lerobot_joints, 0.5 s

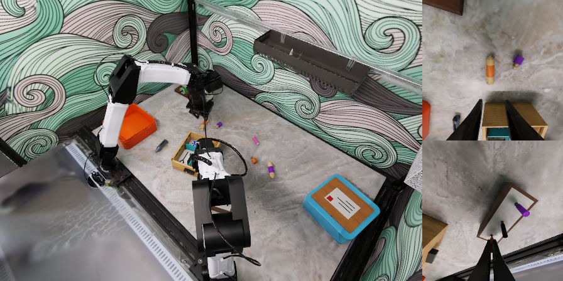R joints 51 93 56 -53 -1 86, 167 -96 55, 0 1 -100, -59 -81 -1, 5. L joints -17 120 98 -61 -4 -38, 411 183 89, 14 4 -99, 34 -94 1, 40. Camera -96 -360 821, 46 44 -77, 69 -72 0
{"right_j1.pos": 50.9, "right_j2.pos": 93.2, "right_j3.pos": 55.9, "right_j4.pos": -52.6, "right_j5.pos": -1.4, "right_j6.pos": 86.4, "right_grip.pos": 5, "left_j1.pos": -17.1, "left_j2.pos": 119.6, "left_j3.pos": 97.6, "left_j4.pos": -61.4, "left_j5.pos": -4.4, "left_j6.pos": -38.2, "left_grip.pos": 42}

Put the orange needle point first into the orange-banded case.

{"right_j1.pos": 50.9, "right_j2.pos": 93.2, "right_j3.pos": 55.9, "right_j4.pos": -52.6, "right_j5.pos": -1.4, "right_j6.pos": 86.4, "right_grip.pos": 0, "left_j1.pos": -15.4, "left_j2.pos": 122.3, "left_j3.pos": 96.2, "left_j4.pos": -56.1, "left_j5.pos": -5.4, "left_j6.pos": -36.4, "left_grip.pos": 43}
